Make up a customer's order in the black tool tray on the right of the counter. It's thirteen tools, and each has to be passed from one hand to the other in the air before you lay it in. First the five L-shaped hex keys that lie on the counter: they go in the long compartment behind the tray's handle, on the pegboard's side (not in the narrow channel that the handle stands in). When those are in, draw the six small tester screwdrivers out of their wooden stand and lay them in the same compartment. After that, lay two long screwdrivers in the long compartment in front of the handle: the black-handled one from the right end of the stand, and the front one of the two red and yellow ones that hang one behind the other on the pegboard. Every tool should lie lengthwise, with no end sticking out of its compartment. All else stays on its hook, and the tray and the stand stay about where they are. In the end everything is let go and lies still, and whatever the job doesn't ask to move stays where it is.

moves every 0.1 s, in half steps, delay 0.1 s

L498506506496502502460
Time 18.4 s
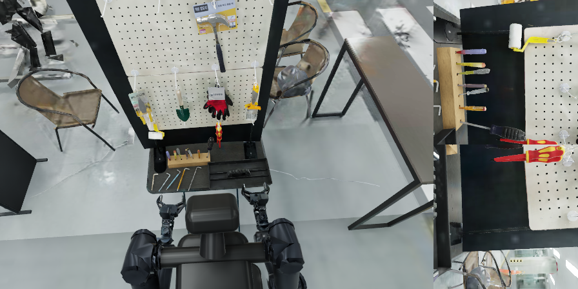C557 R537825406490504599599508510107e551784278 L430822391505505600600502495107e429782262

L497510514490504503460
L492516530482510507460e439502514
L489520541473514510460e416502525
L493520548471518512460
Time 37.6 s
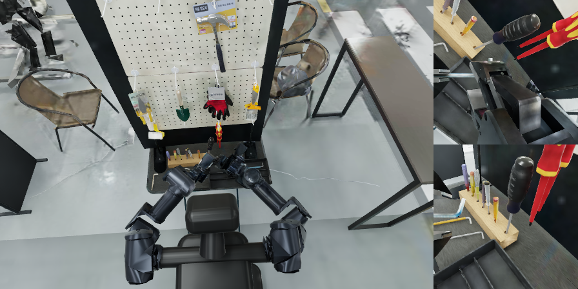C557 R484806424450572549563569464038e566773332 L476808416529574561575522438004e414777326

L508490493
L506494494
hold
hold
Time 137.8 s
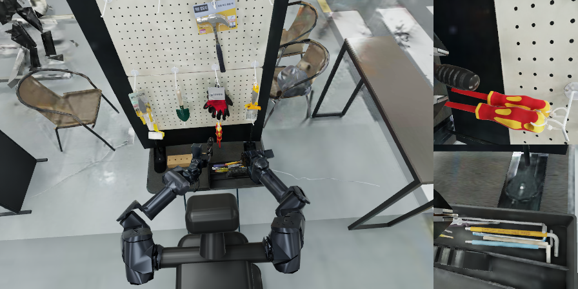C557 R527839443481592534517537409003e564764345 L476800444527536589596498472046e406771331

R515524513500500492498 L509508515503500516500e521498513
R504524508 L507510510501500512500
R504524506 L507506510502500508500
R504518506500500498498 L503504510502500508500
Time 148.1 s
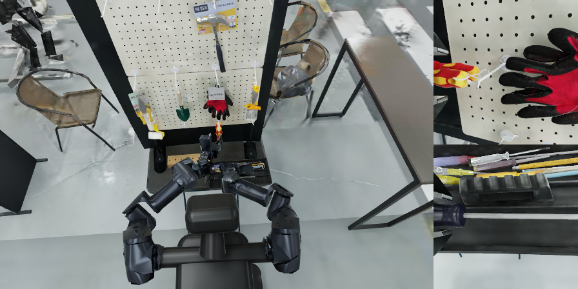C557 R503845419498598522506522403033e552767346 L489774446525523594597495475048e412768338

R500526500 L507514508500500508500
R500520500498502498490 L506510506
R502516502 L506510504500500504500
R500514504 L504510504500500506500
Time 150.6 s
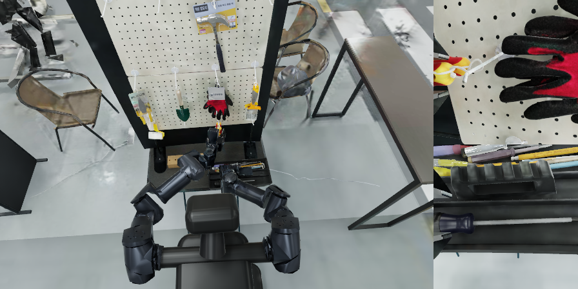C557 R503849418499598520505520402040e551768345 L494776457524525594597501475033e419762346

R502438498505500508500e546488505 L496496504502500502470
R504436502507502512500e548488499 L498494502502500500470
R504434508509502515500 L498490502500500500470
R502436508509504519512 L500486494
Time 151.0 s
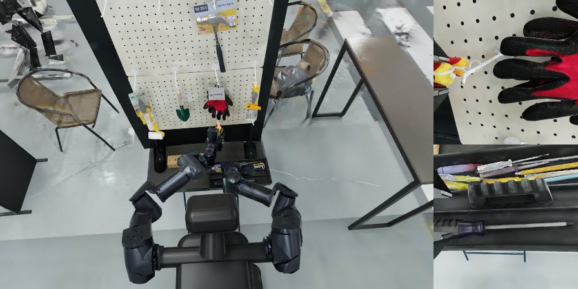C557 R503836418492597525502525403040e559766345 L494776457524525594597502475031e418761347

R502440506509504521512 L503478490
R504440508511506521508 L508478474
R504440508511506521500 L508482462e478498497
R502440506511504523500 L507494456501502488490e473508486
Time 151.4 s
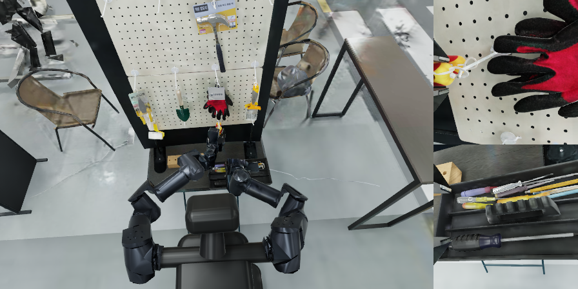C557 R502822420477592533494533406051e567767341 L495773452523525594597501476031e416762345

R502440506511504523500 L501498458503502480490
R504440508511506521500e516514471 L492510463502502472490
R502440508511506521500e512516471 L490516469502504464490
R500442504509504523500 L484518475502502462490
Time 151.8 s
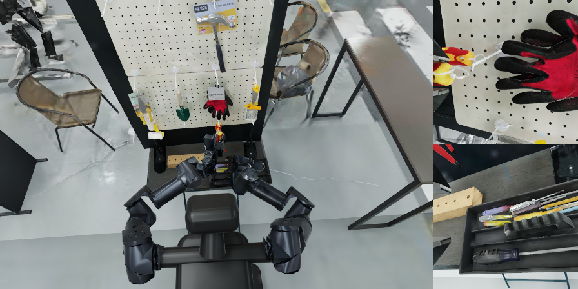C557 R502810422466585541487539409051e571768337 L495772445529518594595486473031e412765341

R502442506509504523500 L482520473500502462490
R504440508511506521500 L484518473500502462490
R502440508511506521500 L484520475500502462490
R500440506511504523500 L484520475502502460490
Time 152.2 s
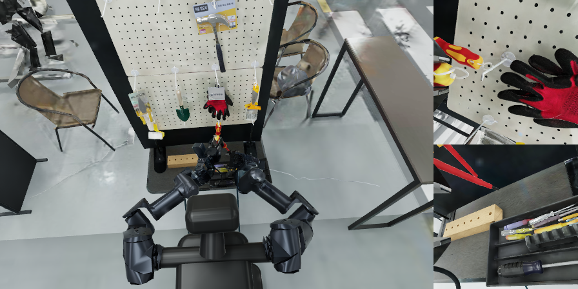C557 R501798424455575548477542412051e573770333 L492774440535507593587461470031e410772331

R502438508511504523500 L482522475500502460490
R497450510509504519500 L484522475500502462490
R493460514509504517500e479518485 L483520477500500464490
R483480517505502512500e470518492 L487516483500500474490
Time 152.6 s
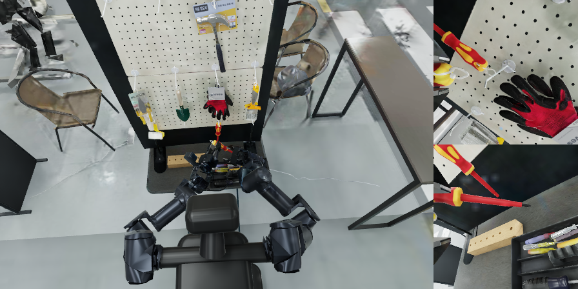C557 R501786427446564555468545416051e573772330 L489776435538494592571439467031e411778322

R479498517501502510500 L491512489499500484490
R487504513 L492504498501500490490
R491508511 L496502500
R491510511
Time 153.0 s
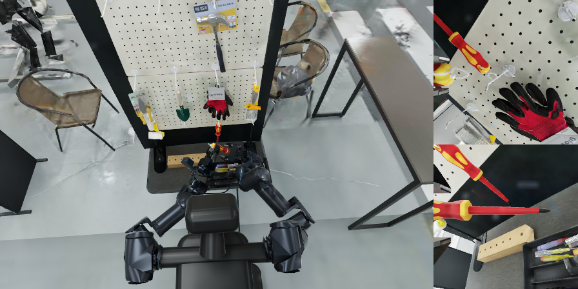C557 R498785430443560557465545418051e568774329 L488778433538490592564431466031e413780318

R489510509
R489508509 Le491494509
R489508509 Le491492511
R490508507
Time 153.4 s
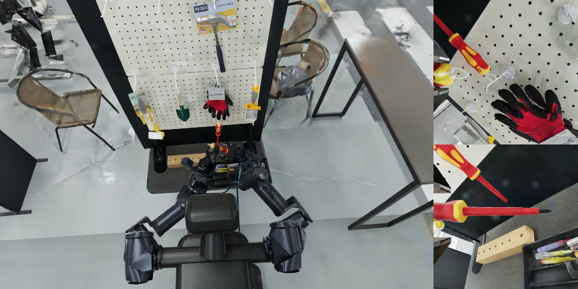C557 R496787431443560557465544418051e567775330 L488778433537489592564431466031e412780319

R490508507
R494504506
hold
hold
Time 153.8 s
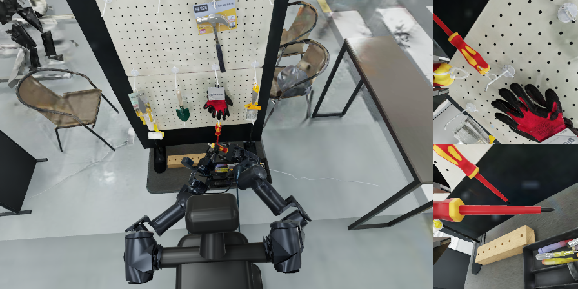C557 R495788433443560557465544418051e565775331 L488778433537489592564431466031e412780319

hold
hold
R500498502
R502498504
R502496506
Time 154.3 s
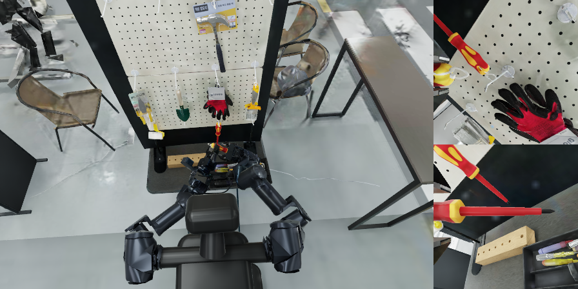C557 R495788433443560557465545418051e565774331 L488778433537489592564431466031e412779319

R504496506
R502496504500500500460
R502498502500500500460
R502500500500500500461
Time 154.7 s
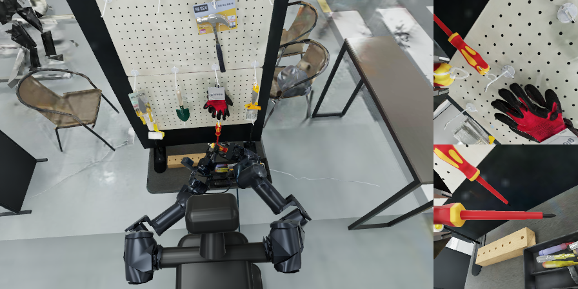C557 R495787434443560557465545418026e565774332 L488778433537489592564431466031e412779319

R502500500500500500475
R502500500500500500475
R502500500500500500475
L500502500498500500514
L500502498498500500514
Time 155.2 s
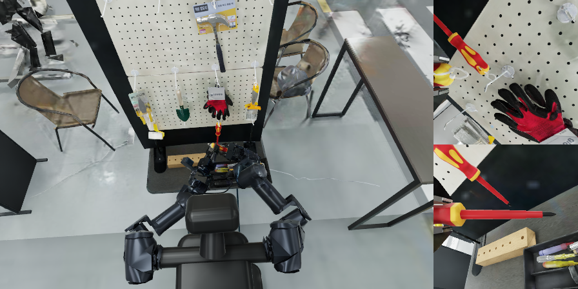C557 R495787434443560557465545418026e566774332 L488778433537490592564431467031e412779319

R512510501498498496490 L498500498500500502512
R520520499495498492490 L498498496
R534538496489496483490 L495496492
R541550492485494477490 L491494487
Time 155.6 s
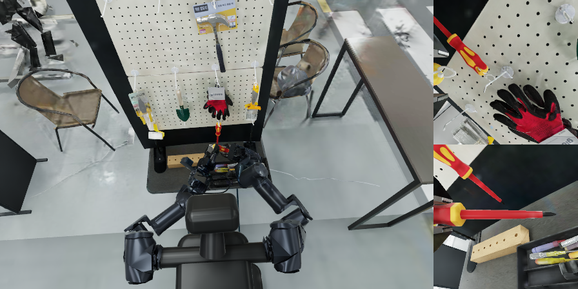C557 R498791433445564554468543416026e567773332 L487778433537490592564431467043e411779319

R536542496489496479490 L491498487
R531542492489496481490 L487496485
R533554484487494477490 L483490483
R535554484487496477490 L481490485
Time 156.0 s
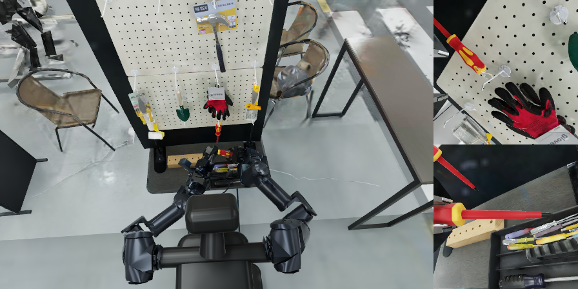C557 R505801431453576545478539411026e571770335 L485776430537490592565432466043e407779317

R535554484487496477490 L477488483
R535556482485494477490 L473486478
R535554484485494479490 L473486480
R535552486487494477490 L473486480
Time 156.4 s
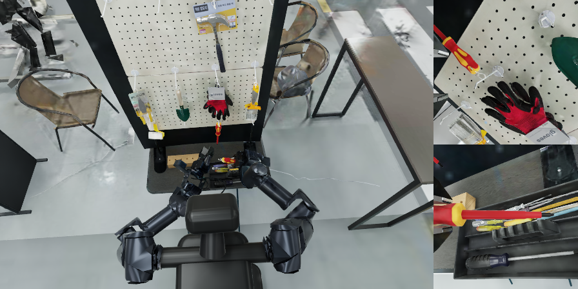C557 R513814426466588533488531406026e573767337 L479773426537490592565431466043e401777314

R537556484485494475490e496496508 L471484480
R533552484487494477490e494498508 L473484480
R529554484487494479490 L475484480
R531556482485494477490 L473482480
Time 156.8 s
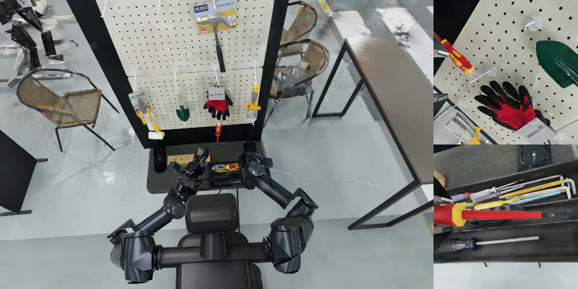C557 R520825423480595523497523403026e573766339 L473769423537490592565431466043e394775311

R533552484485494479490 L473484480
R527554486487494481490 L473484480
R529558488489496481490 L471482480
R523556487489496483490 L473482482
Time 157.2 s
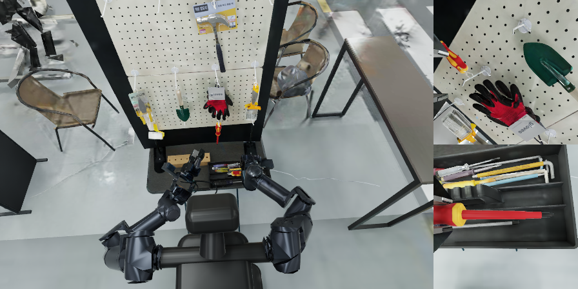C557 R527837419493599513503513401026e571765341 L468765419537490592565431466043e389773309

R512530495495496490490 L485490489
R504524500 L489494491
R502530504500500498490 L487492491
R500534500498500498490 L487492491
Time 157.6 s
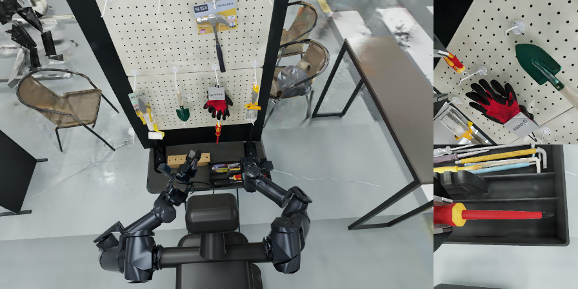C557 R529844419498599510504510401026e568766342 L465763417537490592565432466043e385770307

R498528498 L489494491
R500522500498500498490 L490496493
R500518500 L492496496
R498514502 L494496496
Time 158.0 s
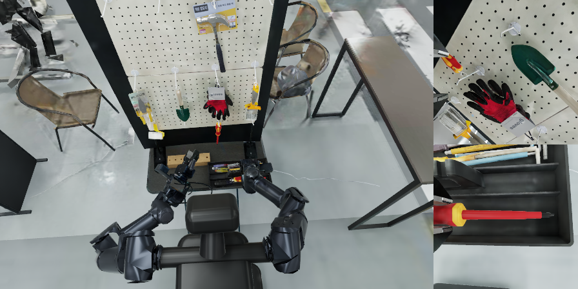C557 R530849418499600509505509400026e565767342 L463762416537490592565432466043e383769306

R498514504 L494496496
R500514502 L492496496
R498512502500498498490 L492496496
R498508502 L496498496
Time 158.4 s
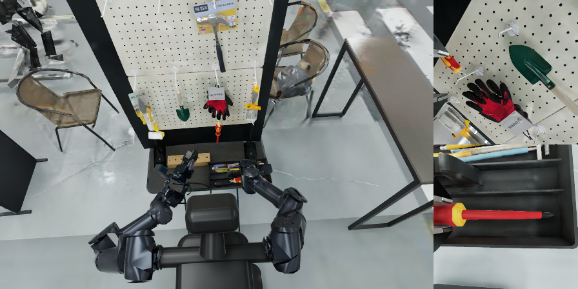C557 R530852418499600508505508400026e564767342 L462761415537490592565432466043e382768305

hold
hold
hold
hold
hold
